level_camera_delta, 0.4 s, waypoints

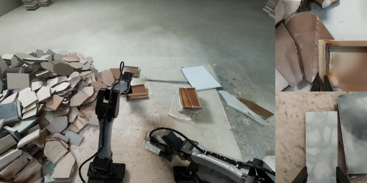R 124 809 208, -37 91 18, 44 0 90, 47. L -117 790 646, -14 88 45, 98 6 20, 9. Camera 824, -1 77 64, 100 2 0

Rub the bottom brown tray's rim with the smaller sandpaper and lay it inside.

R506457498499500498456 L501468497502501500491
